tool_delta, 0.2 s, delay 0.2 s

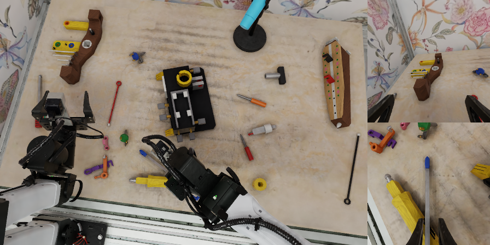R -38 703 47, -50 83 25, 64 16 76, 19. L -314 630 239, -7 8 99, 98 19 6, 92. Camera 764, -1 97 25, 100 1 0

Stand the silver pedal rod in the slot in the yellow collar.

R506496501501501499499 L500500500
